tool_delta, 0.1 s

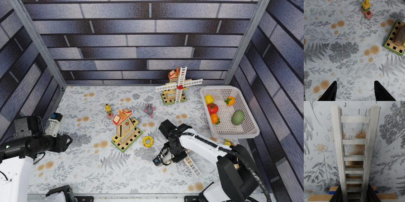R 107 824 320, 0 100 2, -52 -2 86, 31. L -383 668 336, 10 82 56, 98 0 -18, 57. Camera 874, 0 77 64, 100 0 0

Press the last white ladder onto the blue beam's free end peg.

R498502500499500501469 L500500500500500500499
